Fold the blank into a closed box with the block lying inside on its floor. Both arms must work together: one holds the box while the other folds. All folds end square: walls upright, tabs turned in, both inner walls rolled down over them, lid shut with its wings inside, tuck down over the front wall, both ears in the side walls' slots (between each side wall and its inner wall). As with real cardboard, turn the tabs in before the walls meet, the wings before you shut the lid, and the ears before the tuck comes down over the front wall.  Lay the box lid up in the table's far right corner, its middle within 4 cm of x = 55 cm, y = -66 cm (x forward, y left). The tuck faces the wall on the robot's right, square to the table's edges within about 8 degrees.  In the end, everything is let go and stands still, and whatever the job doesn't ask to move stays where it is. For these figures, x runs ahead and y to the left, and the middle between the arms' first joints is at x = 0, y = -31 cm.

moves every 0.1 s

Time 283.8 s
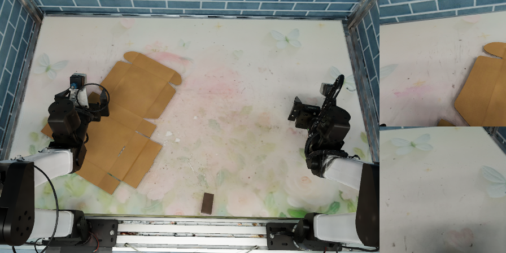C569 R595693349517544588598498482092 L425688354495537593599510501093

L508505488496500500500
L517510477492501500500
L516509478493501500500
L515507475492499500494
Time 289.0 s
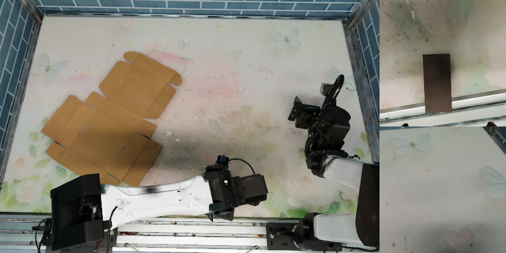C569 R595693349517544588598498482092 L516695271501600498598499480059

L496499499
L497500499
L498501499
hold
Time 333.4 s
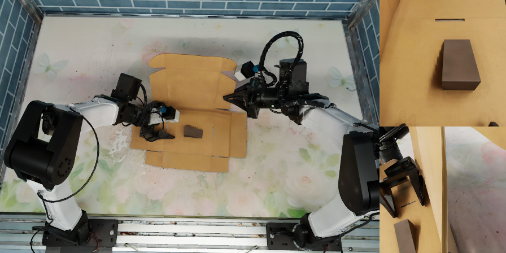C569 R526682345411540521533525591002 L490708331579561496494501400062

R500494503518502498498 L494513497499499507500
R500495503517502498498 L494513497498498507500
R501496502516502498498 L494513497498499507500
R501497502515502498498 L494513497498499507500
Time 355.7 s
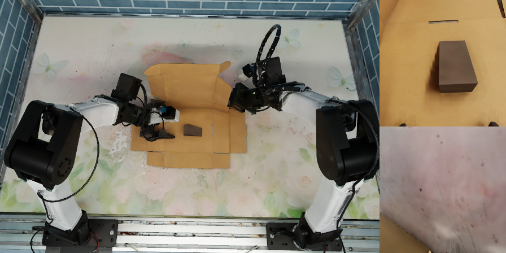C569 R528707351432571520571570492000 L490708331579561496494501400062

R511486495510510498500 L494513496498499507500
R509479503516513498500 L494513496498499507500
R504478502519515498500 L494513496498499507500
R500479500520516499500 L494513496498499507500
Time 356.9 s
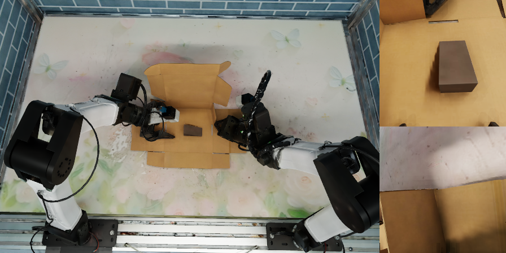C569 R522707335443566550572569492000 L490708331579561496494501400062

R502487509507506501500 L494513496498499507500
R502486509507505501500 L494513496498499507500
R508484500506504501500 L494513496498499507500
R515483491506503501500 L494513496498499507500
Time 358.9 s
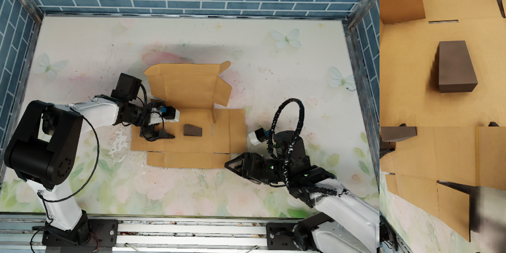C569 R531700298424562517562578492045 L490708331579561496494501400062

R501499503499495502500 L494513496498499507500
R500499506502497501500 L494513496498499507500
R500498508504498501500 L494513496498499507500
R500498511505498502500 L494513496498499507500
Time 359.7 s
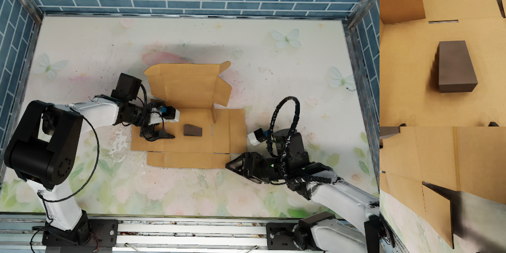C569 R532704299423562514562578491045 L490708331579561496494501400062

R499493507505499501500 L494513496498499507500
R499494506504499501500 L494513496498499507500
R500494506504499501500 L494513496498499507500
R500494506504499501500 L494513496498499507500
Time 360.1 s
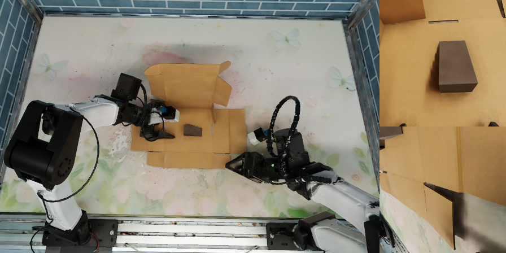C569 R532704299423562514562578492045 L490708331579561496494501400062

R499494506503499501500 L494513496498499507500
R499495504 L494513496498499507500
R499497502 L494513496498499507500
L494513496498499507500
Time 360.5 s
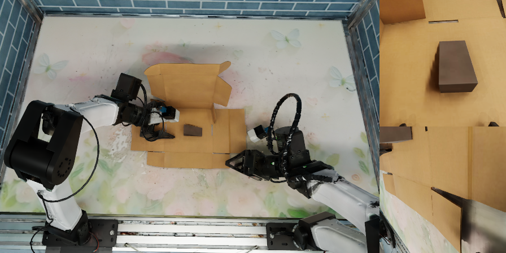C569 R531702301422561515561579495045 L490708331579561496494501400062

L494513496498499507500
L494513496498499507500
R500502502499498500500 L494513496498499507500
R500504505499496500500 L494513496498499507500
R499506507499495500500 L494513496498499507500
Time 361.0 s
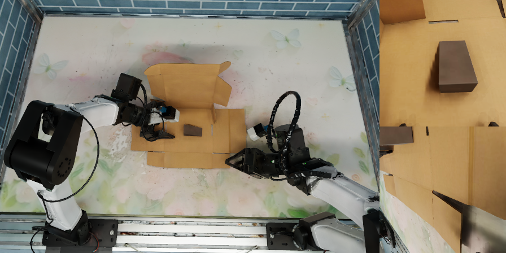C569 R531703302422561514561579496045 L490708331579561496494501400062

R499507506499495499500 L494513496498499507500
R499509503499496500500 L494513496498499507500
R499510503 L494513496498499507500
R500509500 L494513496498499507500
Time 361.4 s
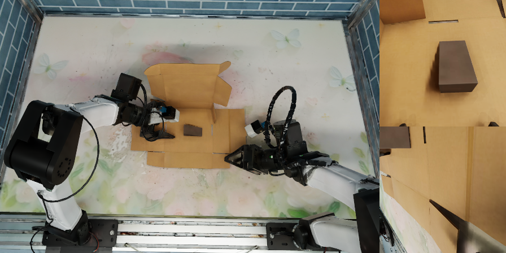C569 R531704304421560511560580498045 L490708331579561496494501400062

R501508499 L494513496498499507500
R498507499 L494513496498499507500
R493507499499501497500 L494513496498499507500
R489506500499501497500 L494513496498499507500
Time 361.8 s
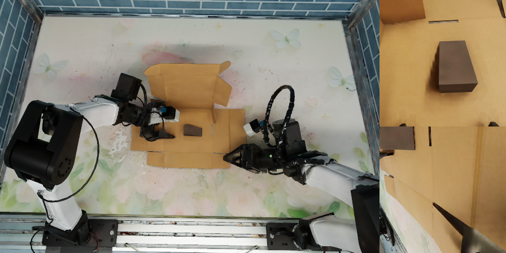C569 R529704305420559510559581500045 L490708331579561496494501400062

R487506500498502497500 L494513496498499507500
R486501501498503499500 L494513496498499507500
R486497502498504501500 L494513496498499507500
R484490502498504504500 L494513496498499507500
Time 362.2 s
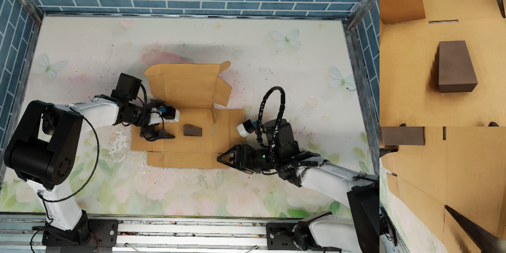C569 R525703304419558509558581499045 L490708331579561496494501400062

R481484502499503507500 L494513496498499507500
R481484502499503506500 L494513496498499507500
R482484501500503505500 L494513496498499507500
R483486500500502504500 L494513496498499507500
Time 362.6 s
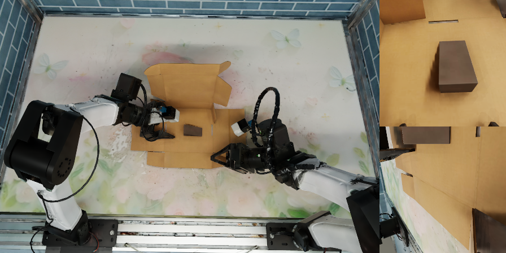C569 R520700304416554509554584498045 L490708331579561496494501400062

R482487501500503502500 L494513496498499507500
R487491502501503501500 L494513496498499507500
R492493503501503500500 L494513496498499507500
R499495495501504500500 L494513496498499507500
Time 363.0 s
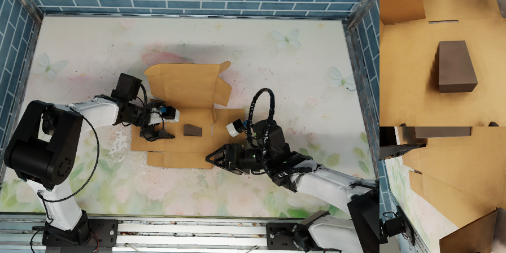C569 R516698302416553508553585498045 L490708331579561496494501400062

R502497484502503500500 L494513496498499507500
R502499476501503500500 L494513496498499507500
R502505473499503499500 L494513496498499507500
R494504490499505498500 L494513496498499507500
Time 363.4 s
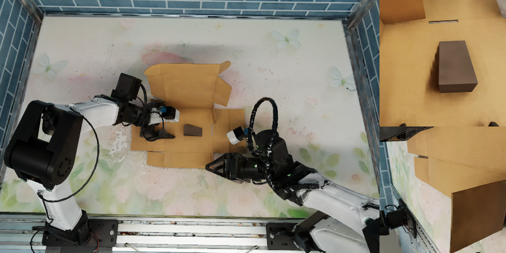C569 R516696296415551509551586500045 L490708331579561496494501400062

R486501505500506498500 L494513496498499507500
R489495519502509498500 L494513496498499507500
R493490527505512499500 L494513496498499507500
R497484531506513500500 L494513496498499507500
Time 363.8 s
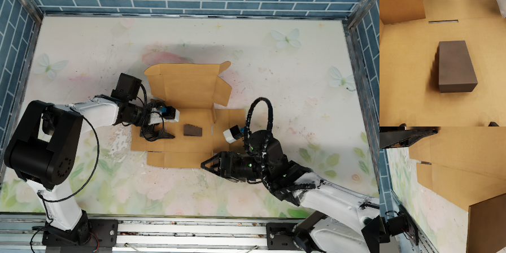C569 R513695298416552512553585498045 L490708331579561496494501400062

R499484532506512500500 L494513496498499507500
R499483537506512500500 L494513496498499507500
R500485540506512499500 L494513496498499507500
R501492542505512498500 L494513496498499507500
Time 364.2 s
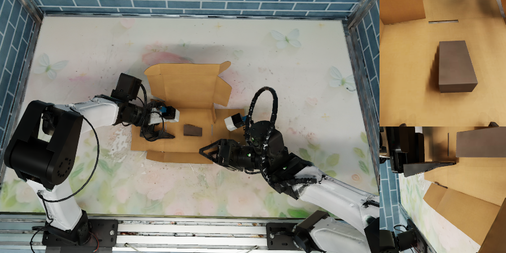C569 R511689306416550521551586500045 L490708331579561496494501400062

R501500541503511497500 L494513496498499507500
R502506538503510497500 L494513496498499507500
R502507537504510498500 L494513496498499507500
R502508531505509499500 L494513496498499507500
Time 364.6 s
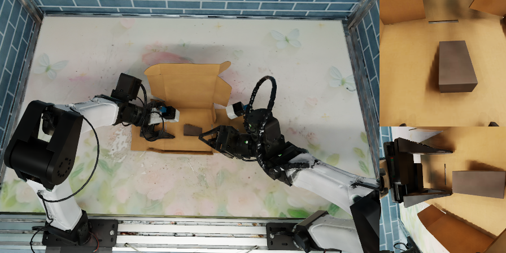C569 R511690317418551528552585497045 L490708331579561496494501400062

R501507526505508499500 L494513496498499507500
R501505518505506499500 L494513496498499507500
R502503512504505499500 L494513496498499507500
R507496507503504500500 L494513496498499507500
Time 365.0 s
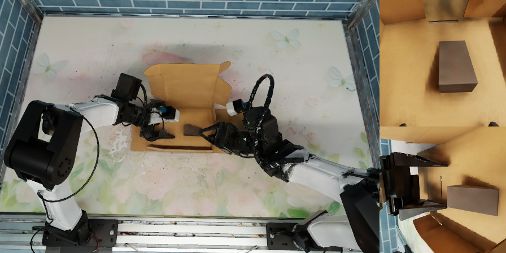C569 R512691320419551531552585497045 L490708331579561496494501400062

R511490504503504500500 L494513496498499507500
R520494507504506496490 L494513496498499507500
R525500509505506492490 L494513496498499507500
R533515513505508486477 L494513496498499507500
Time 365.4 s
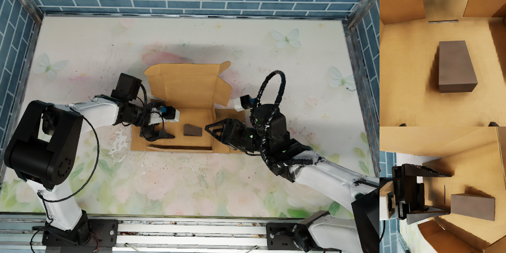C569 R516688323422550537553585499032 L490708331579561496494501400062

R539526517505510482482 L494513496498499507500
R533524515505509484490 L494513496498499507500
R525523519505508486490 L494513496498499507500
R517524524505508487490 L494513496498499507500
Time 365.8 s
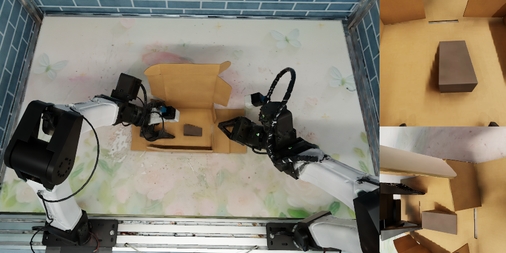C569 R525693328431558544564577498012 L490708331579561496494501400062

R511528530505508488491 L494513496498499507500
R506524538507508490500 L494513496498499507500
R500514533509507494494 L494513496498499507500
R497507525509506496500 L494513496498499507500
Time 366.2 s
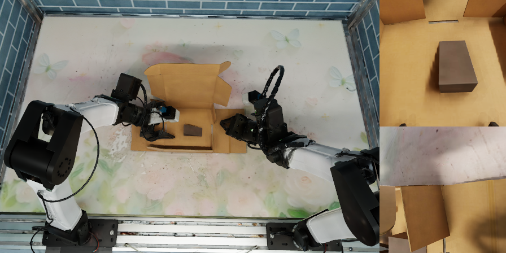C569 R526702334438563547570571496000 L490708331579561496494501400062

R493502516507505498500 L494513496498499507500
R490501512506504498500 L494513496498499507500
R486502509504503499500 L494513496498499507500
R486503508503504499500 L494513496498499507500
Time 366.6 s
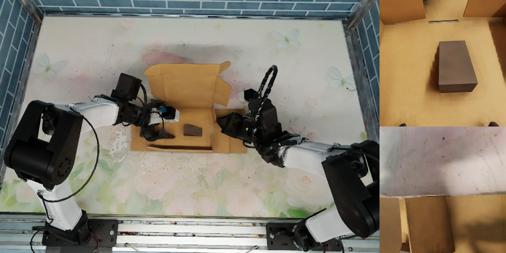C569 R523703336439562549571570499000 L490708331579561496494501400062

R491503507502505499500 L494513496498499507500
R496502506502505500500 L494513496498499507500
R499501506502505500500 L494513496498499507500
R500501505501504500500 L494513496498499507500
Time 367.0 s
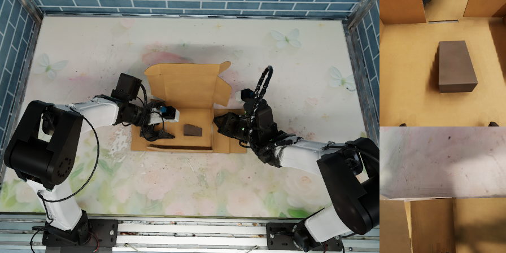C569 R521703337440562550571570499000 L490708331579561496494501400062

R510499497501504500500 L494513496498499507500
R520497489501504499500 L494513496498499507500
R530498480499502498514 L494513496498499507500
R536497476497500496506 L494513496498499507500
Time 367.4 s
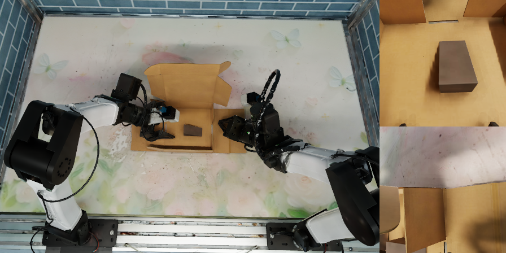C569 R526702334441562552571570498005 L490708331579561496494501400062

R537504472493495493509 L494513496498499507500
R536513465487491489500 L494513496498499507500
R528519465486490489505 L494513496498499507500
R528518463483488487510 L494513496498499507500
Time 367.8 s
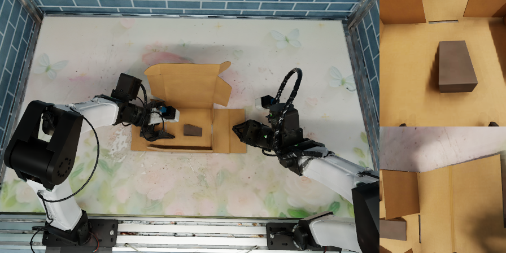C569 R536701329443568546575566497010 L490708331579561496494501400062

R527511467484488488510 L494513496498499507500
R525504474486489489506 L494513496498499507500
R522500482487489490506 L494513496498499507500
R518501486487489490506 L494513496498499507500
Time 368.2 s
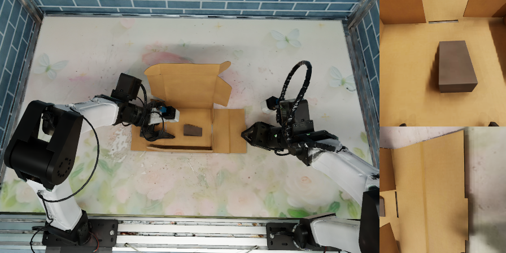C569 R544701324447579531582557497024 L490708331579561496494501400062

R514503488489492492500 L494513496498499507500
R508510490491494494500 L494513496498499507500
R504515490492496496500 L494513496498499507500
R502514496494498498500 L494513496498499507500
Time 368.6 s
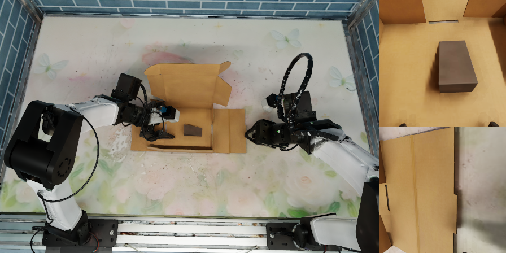C569 R546702323449583523585553499025 L490708331579561496494501400062

R502510502496499499500 L494513496498499507500
R501508505 L494513496498499507500
R500507506 L494513496498499507500
R500507505 L494513496498499507500
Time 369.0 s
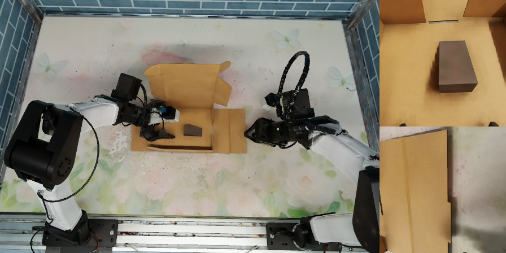C569 R546704324449583521585553498025 L490708331579561496494501400062

R500505504 L494513496498499507500
R500504503 L494513496498499507500
R500503501 L494513496498499507500
R501503500 L494513496498499507500
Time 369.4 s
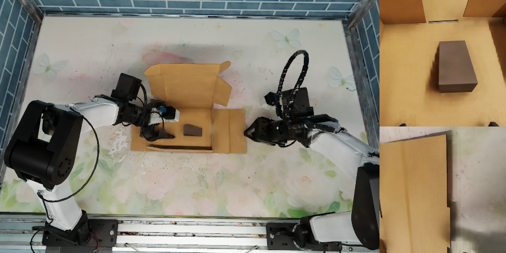C569 R546704325449583520585553499025 L490708331579561496494501400062

R501503500 L494513496498499507500
R501503500 L494513496498499507500
R500503500 L494513496498499507500
R500502500 L494513496498499507500
L494513496498499507500
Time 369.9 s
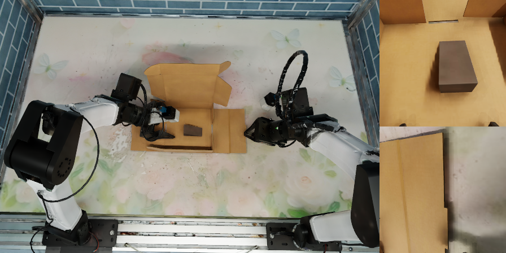C569 R547705325449584520585552498025 L490708331579561496494501400062

L494513496498499507500
L494513496498499507500
L494513496498499507500
L494513496498499507500
R499504502 L494513496498499507500
R498507503 L494513496498499507500
R497510503 L494513496498499507500
R497511503 L494513496498499507500
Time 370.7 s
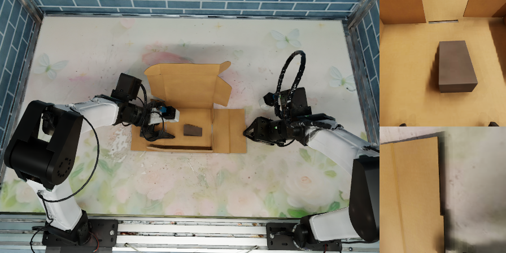C569 R546707326449584520585552498025 L490708331579561496494501400062

R498508501 L494513496498499507500
R499507497 L494513496498499507500
R495507494 L494513496498499507500
R491506493497501498500 L494513496498499507500
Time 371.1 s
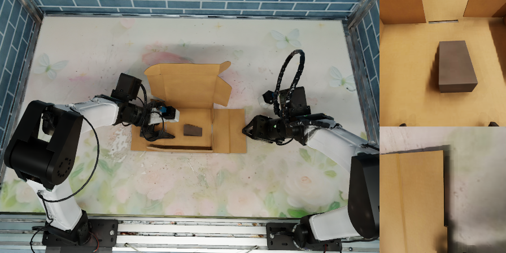C569 R545707328448583522585553499025 L490708331579561496494501400062

R486506492497501498500 L494513496498499507500
R486506493497502498500 L494513496498499507500
R487504496499503499500 L494513496498499507500
R489502499500504500500 L494513496498499507500
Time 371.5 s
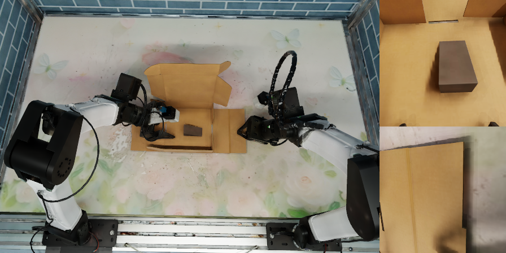C569 R542707327449583521585553497025 L490708331579561496494501400062

R486495503505505504500 L494513496498499507500
R484488507510507509500 L494513496498499507500
R482481509516509514500 L494513496498499507500
R480474512520510517500 L494513496498499507500
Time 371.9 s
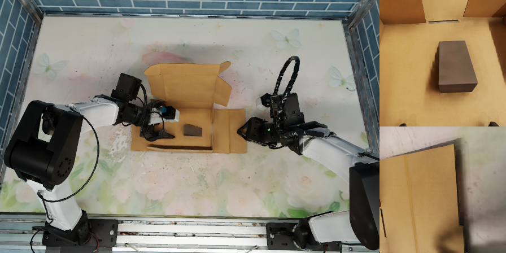C569 R542707327450582528584554493025 L490708331579561496494501400062

R479471513523512518493 L494513496498499507500
R478467514524513519493 L494513496498499507500
R476465512525512519491 L494513496498499507500
R474463510526510520494 L494513496498499507500
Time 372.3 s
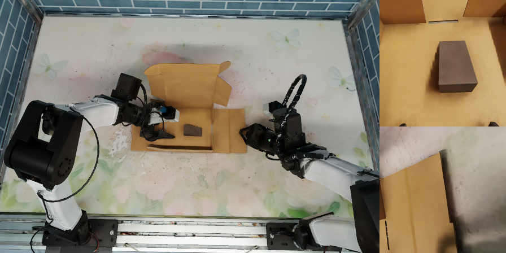C569 R543707328452574548579560487019 L490708331579561496494501400062

R474468506523506518481 L494513496498499507500
R474472503519501517484 L494513496498499507500
R471473501516496516493 L494513496499499507500
R472478498512494515494 L495513496498499507500
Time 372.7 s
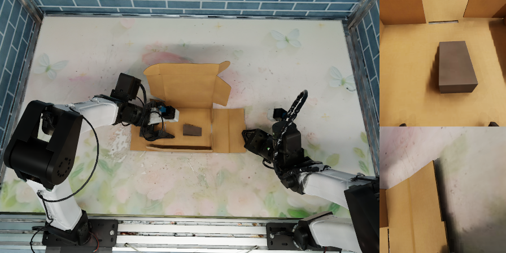C569 R544707328456564563575565486006 L490707331579561496495501400062

R473482496510492508494 L495513496498499507500
R475487494507492502495 L495513496498499507500
R477488492506491494495 L496513495498499507500
R480490489504491487495 L496513495498499507500
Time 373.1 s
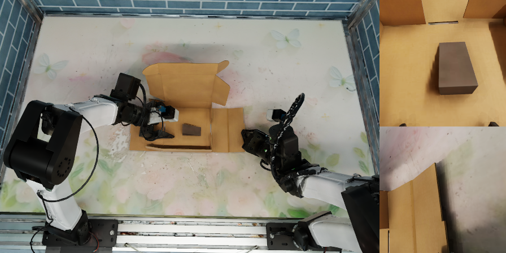C569 R543706328461563567579561489005 L490708331579561496495501400062

R480489488502490482495 L496513495498499507500
R481489487500490479496 L496513495498499507500
R480488487498491478496 L496513495498499507500
R480487487497492477496 L496513495498499507500
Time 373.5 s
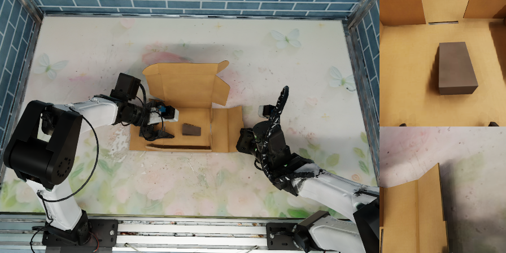C569 R542702328477570567592538493004 L490708331579561496495501400062

R479487487496493477496 L496513495498499507500
R479487488496494478496 L496513495498499507500
R482489489496496477497 L496513495498499507500
R485490491497498476498 L496513496499499507500
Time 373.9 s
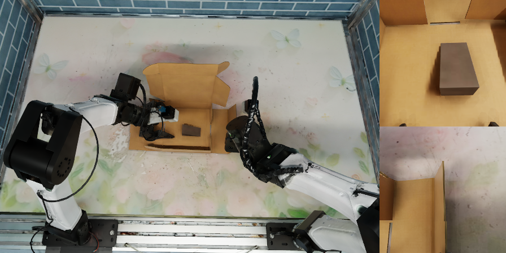C569 R536698327490576565599516497002 L490707331579561496495500400062

R486490493498499478498 L496513496499499507500
R485491494499500481498 L496513496499499507500
R483494496499500490519 L496513496499499507500
R481497498500500497519 L496513496498499507500
